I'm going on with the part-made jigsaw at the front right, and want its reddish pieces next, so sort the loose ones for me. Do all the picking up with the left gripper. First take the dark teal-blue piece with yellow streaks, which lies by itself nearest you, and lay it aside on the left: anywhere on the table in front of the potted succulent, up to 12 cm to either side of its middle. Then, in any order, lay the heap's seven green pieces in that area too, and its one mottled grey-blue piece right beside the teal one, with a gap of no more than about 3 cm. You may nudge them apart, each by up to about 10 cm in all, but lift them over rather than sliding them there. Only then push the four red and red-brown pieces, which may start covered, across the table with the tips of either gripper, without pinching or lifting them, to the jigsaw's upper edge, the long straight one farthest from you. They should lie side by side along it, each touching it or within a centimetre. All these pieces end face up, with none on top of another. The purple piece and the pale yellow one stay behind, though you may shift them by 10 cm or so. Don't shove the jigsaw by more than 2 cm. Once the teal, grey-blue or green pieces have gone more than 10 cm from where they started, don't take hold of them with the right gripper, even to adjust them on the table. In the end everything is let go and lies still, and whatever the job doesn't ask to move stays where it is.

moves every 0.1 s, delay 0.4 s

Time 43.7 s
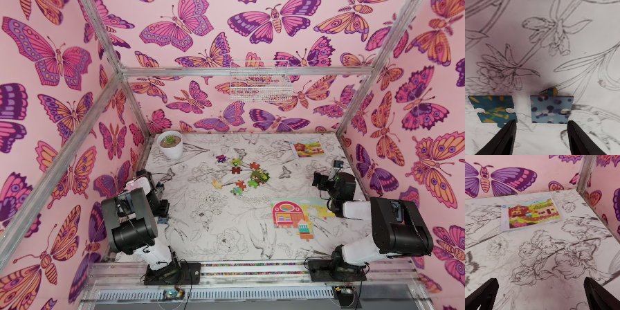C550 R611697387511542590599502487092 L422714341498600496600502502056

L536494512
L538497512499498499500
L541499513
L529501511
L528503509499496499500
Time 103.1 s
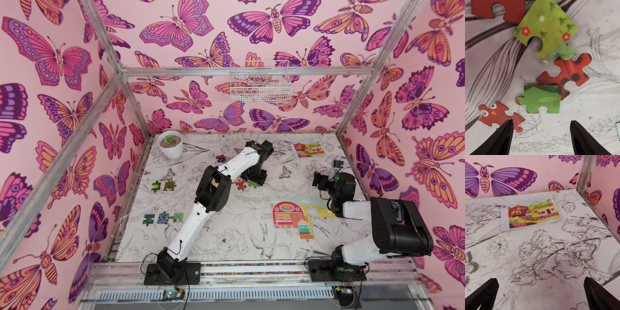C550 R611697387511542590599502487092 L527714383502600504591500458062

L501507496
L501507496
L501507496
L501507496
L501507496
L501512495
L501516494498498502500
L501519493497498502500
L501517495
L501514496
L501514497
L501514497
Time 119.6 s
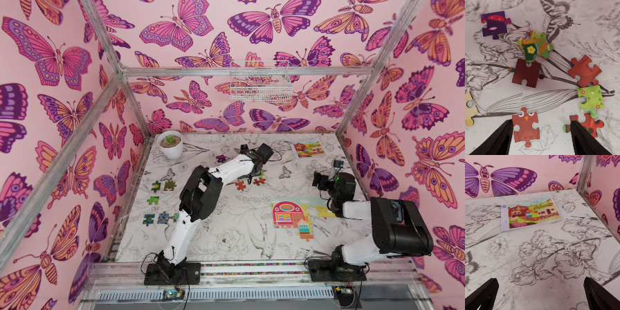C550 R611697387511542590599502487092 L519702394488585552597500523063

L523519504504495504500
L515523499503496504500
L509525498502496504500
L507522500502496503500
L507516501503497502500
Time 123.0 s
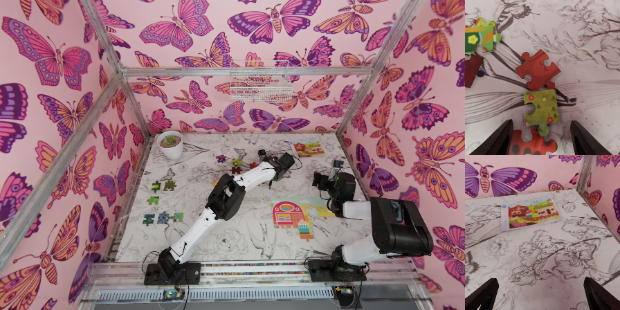C550 R611697387511542590599502487092 L538714398482579558596501528063

hold
hold
hold
L499503502
L499506503
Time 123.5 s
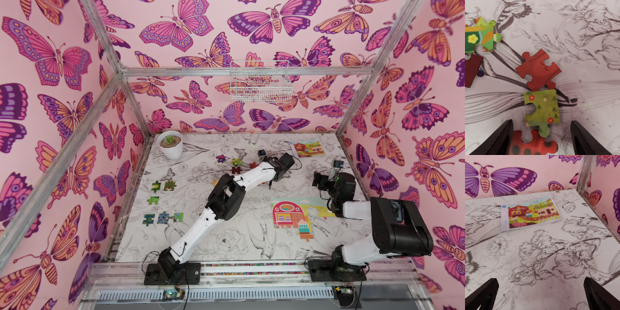C550 R611697387511542590599502487092 L538715398482579558596501529063

L499508503500499499500
L500510503
L499512503
L498514503
L497514503
L497511503
L497508503
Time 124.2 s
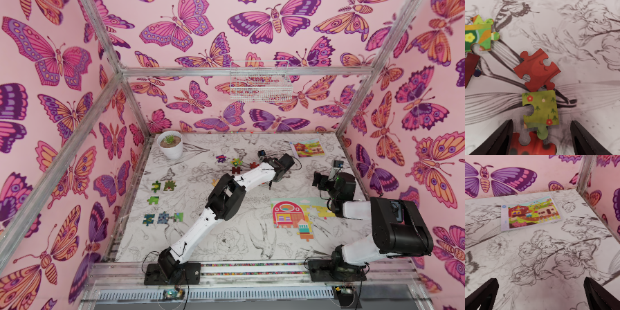C550 R611697387511542590599502487092 L538716399483579559596499529063

L497505503
L497505503
L497505503
L496505503
L496505503
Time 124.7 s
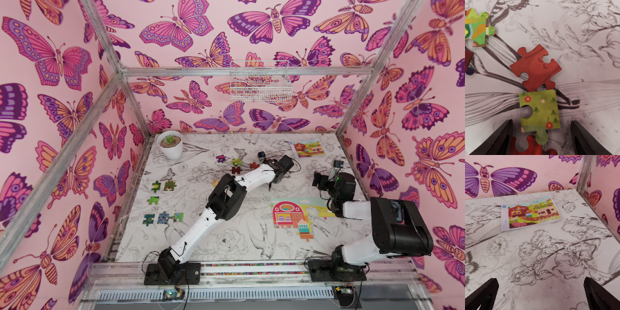C550 R611697387511542590599502487092 L538718399483579559596499529063

L497504503
L497504503
L497504503
L497504503
L497504503
L497504503
L497504503
L497504503499500500495
L497504503499500500495
L498504502499500500494
L498504501499500500494
L498504501499500500494
L499504501499500500494
L498504501499500500494
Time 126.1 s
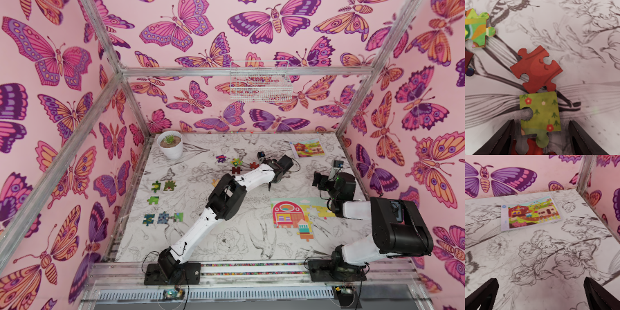C550 R611697387511542590599502487092 L538719399482579559596499530058

L498504500499500500494
L498504500499500500494
L498504500499500500494
L499504500499501500494
L499504500498501499494
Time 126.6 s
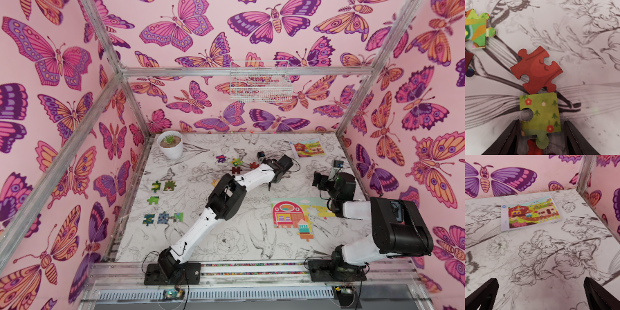C550 R611697387511542590599502487092 L538719399482579559596499530047

L500504499498501499494
L500504498497501499495
L500504498497501499495
L502484500500501496507
L505464503503501493500
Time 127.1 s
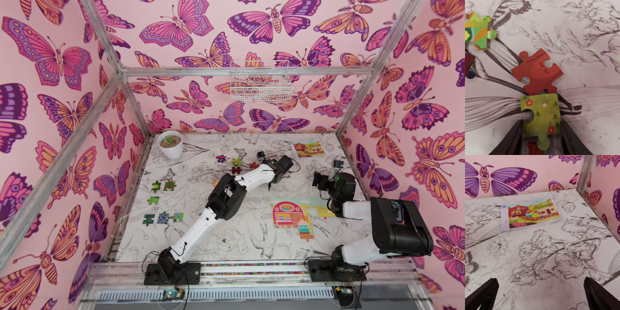C550 R611697387511542590599502487092 L538719400482578560595499530040

L492449500502502493500
L479434498502503494500
L467438498502504495500
L464449500504505494500
L463469499503506495500
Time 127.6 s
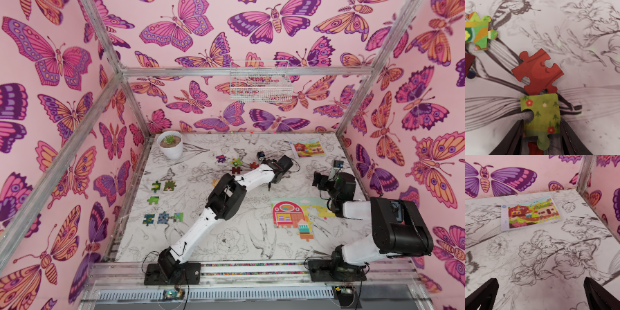C550 R611697387511542590599502487092 L538719400482578560595499530040

L477482499502507496500
L480483500502508496500
L479480500503508495500
L470477498503508495500
L478473503505506494500
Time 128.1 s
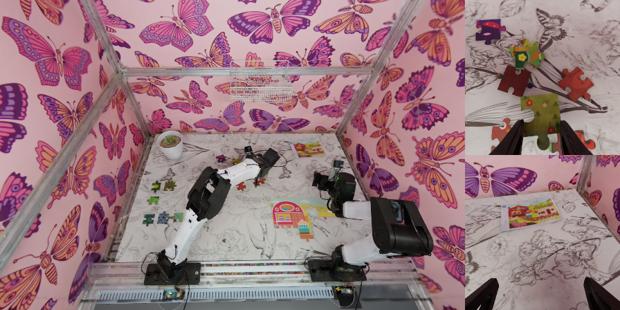C550 R611697387511542590599502487092 L520706396483579559596499529040

L479473504505507494500
L478477502505508495500
L470481497503509496500
L477479501504507496500
L479477503505508496500
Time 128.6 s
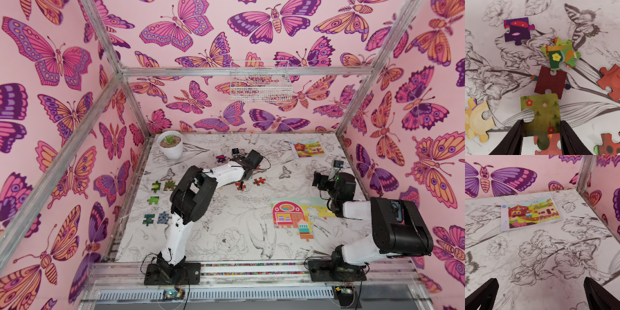C550 R611697387511542590599502487092 L506707394485580558597500526040

L478479502505508496500
L470481498504509496500
L476481501504508496500
L478480502505508496500
L478481501505509497500
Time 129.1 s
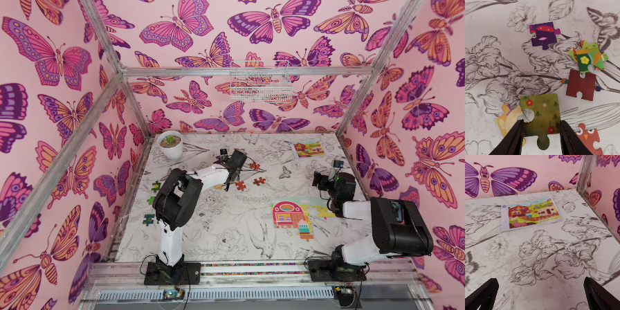C550 R611697387511542590599502487092 L492706391487580558598500521040

L470483498504509497500
L477482501504508497500
L478481502505509497500
L478482501505510497500
L469484498505510498500
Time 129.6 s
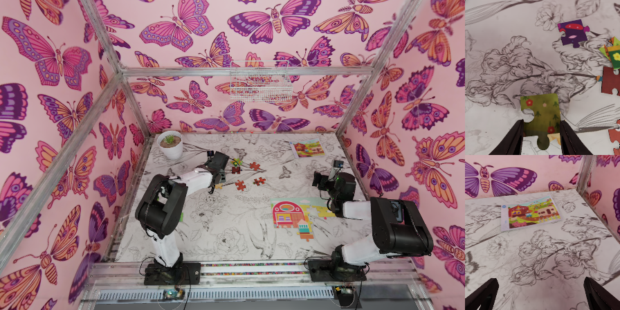C550 R611697387511542590599502487092 L477706388489581558598501518040

L477482501505509498500
L479484502506510498500
L478487502506511498500
L469491499505511498500
L479488502506510498500
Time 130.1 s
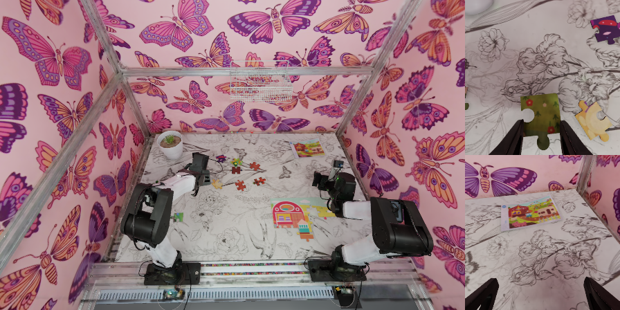C550 R611697387511542590599502487092 L461705385491582557599501515040

L486494505507510498500
L491500506507511498500
L489504506507510498500
L492499508507508499500
L499501510506507499500
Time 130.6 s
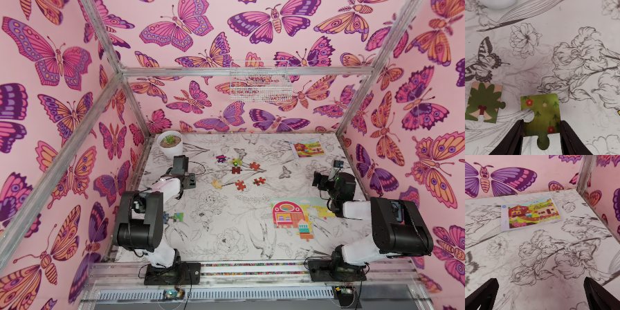C550 R611697387511542590599502487092 L447707382492583555599501512040

L503503510506507499500
L501505509505506499500
L500505507505505499500
L500500509506505498500
L502499510506505498500
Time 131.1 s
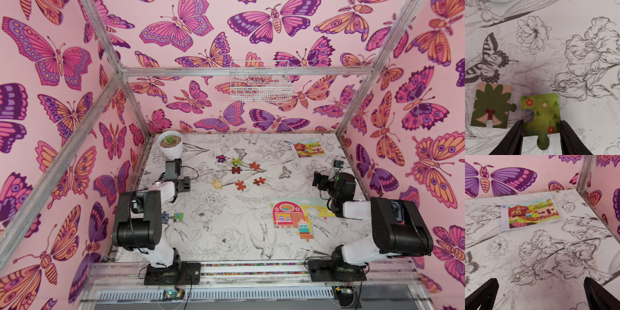C550 R611697387511542590599502487092 L442711381495582557600501507040

L503499510506504498500
L504500509506504499500
L504500508505504499500
L504497509505504499514
L504493510505504499514
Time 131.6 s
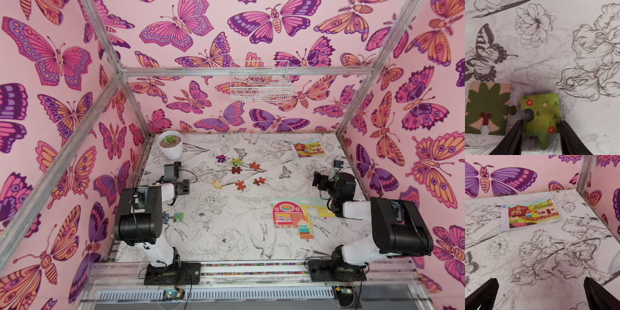C550 R611697387511542590599502487092 L440716381496582557600501506040

L504493508505504498509
L504494507504504498500
L504493507504504498500
L505493507504503498500
L505493507504503499500
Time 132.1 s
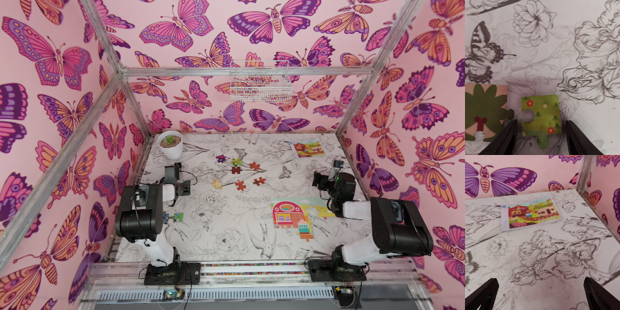C550 R611697387511542590599502487092 L440718381496582558600501505053

L505493506504503499500
L505493506504503499500
L505493507504504498500
L505493506504504498500
L505493506504504498500
L504493506504503499500
L505493506504503499500
L504493506504503499500
L505493506504503498500
L505493506504503498500
L505493506504503498500
L504493506504503499500
L504473511510503499500
L504452517516503500500
L516446521514502499500
L528447524510500499500
L531462521505500498500
L535475519501497498500
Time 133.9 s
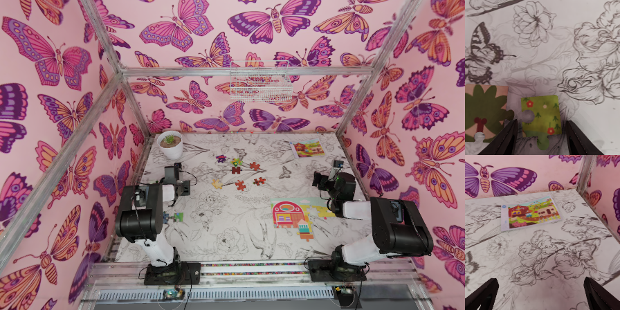C550 R611697387511542590599502487092 L440717381496581559600501505053

L534486517499494497500
L537490519497493497500
L541492520497493497506
L540492520497492497506
L539491519497491497500
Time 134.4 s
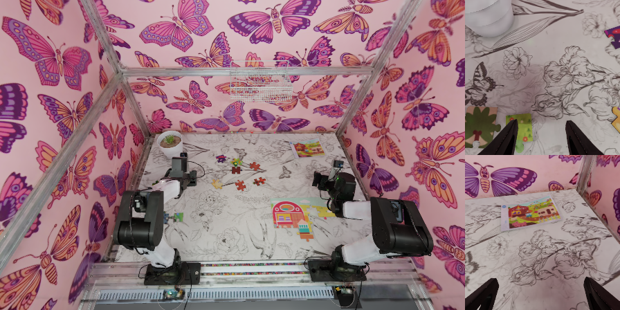C550 R611697387511542590599502487092 L450705388497576565600501504053

L539492518497491497500
L540492517497491498500
L539493517496491498500
L539494516496491498500
L539494515495491498500
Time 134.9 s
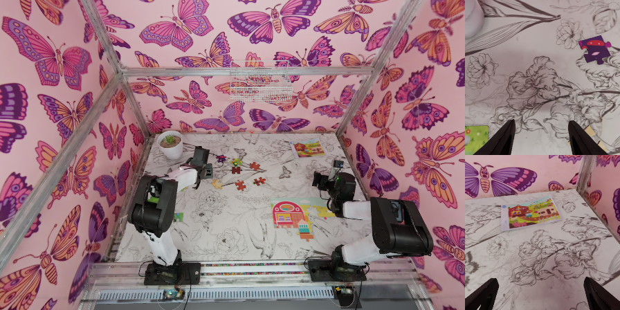C550 R611697387511542590599502487092 L466705396494580560599500511058

L539495513495492498500
L539495513495492498500
L539496512494492498500
L538496511494492498500
L538499509493492499500
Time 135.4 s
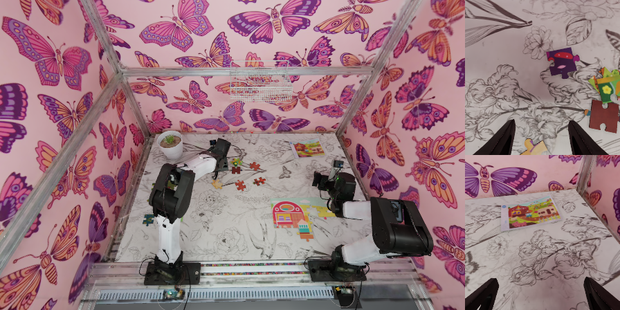C550 R611697387511542590599502487092 L483704404490583555598499519058

L534501506493493499500
L528503503493494500500
L519508498494495501500
L512511496495496501500
L509512496496497501500
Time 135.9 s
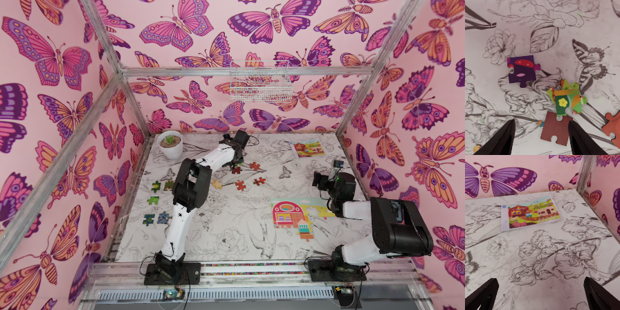C550 R611697387511542590599502487092 L500704413488585551596497527058

L509509498497497500500
L509503500
L507501499
L506500499
L506502499
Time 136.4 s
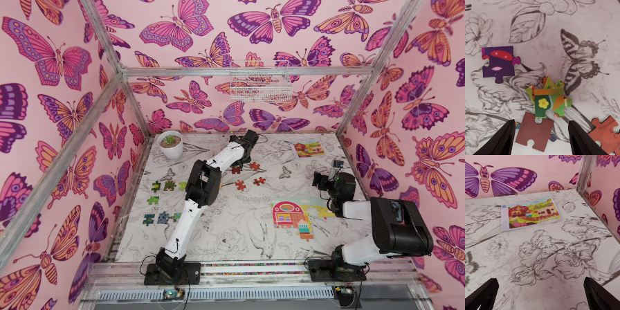C550 R611697387511542590599502487092 L507710414485588544594499533058

L507505499
L507507500
L507506500
L506504500
L505502499
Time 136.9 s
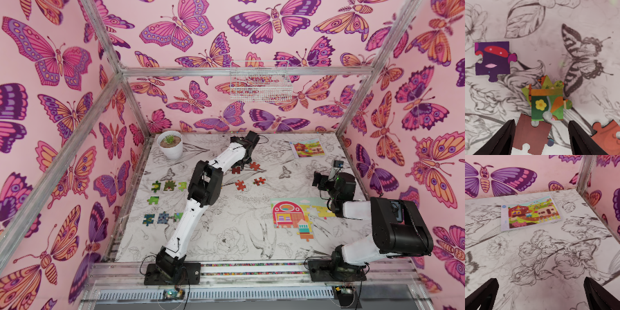C550 R611697387511542590599502487092 L508712414485589543594499535058

L505501499
L505501499
L505500499
L505500499
L505500499
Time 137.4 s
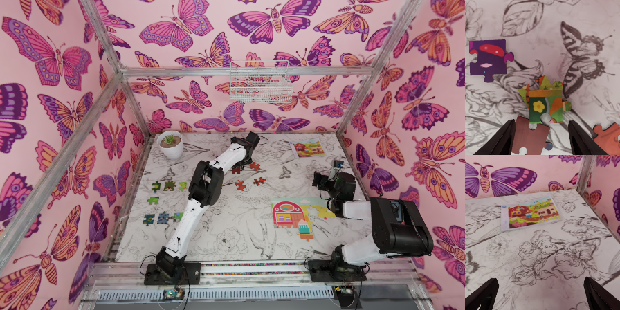C550 R611697387511542590599502487092 L508714415485589543594499535058

L505500499
L505500499
L504500499
L504500499
L503500500
L503500500
L503499500
L503499500
L503499500
L503500500
L503500500
L503499500
L503499500
L503504501
L503507502
L503510503
L503510502
L502509502
L502508502
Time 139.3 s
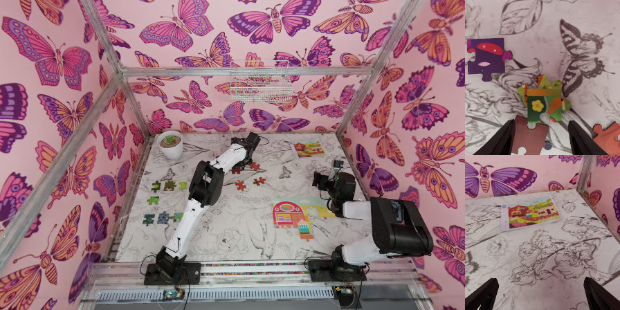C550 R611697387511542590599502487092 L509714414485589543594499534058

L502509501
L502508500
L501507500
L501504500
L501504500
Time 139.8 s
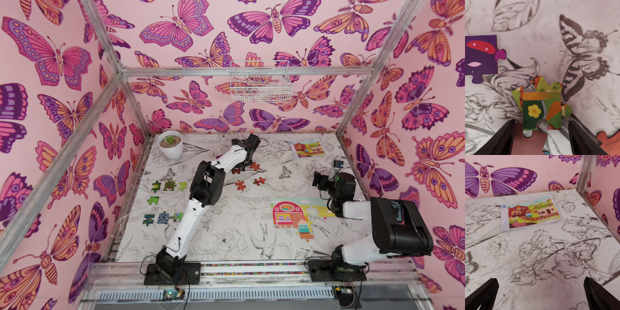C550 R611697387511542590599502487092 L509717415485589544594499534058

L501504500
L501504500
L502504500
L502504499
L502504499
L501504500
L501504500
L501504500
L502504499
L502504499
L501504500500501501495
L501504500499501501495
L501504500499501500494
L502504499499501500494
L503504499499501500494
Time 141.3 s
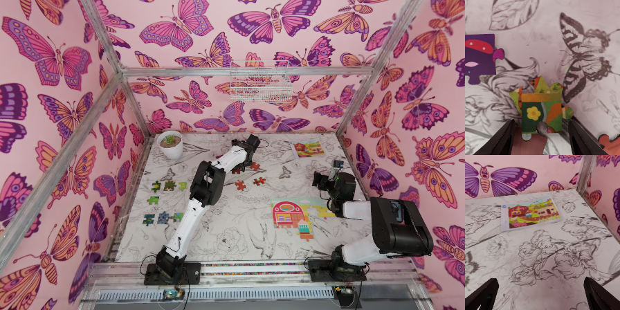C550 R611697387511542590599502487092 L509718415485589544594499535057

L503504499499501499494
L503504499499501499494
L504504499499501499494
L504504499499502499494
L504504499499502498494
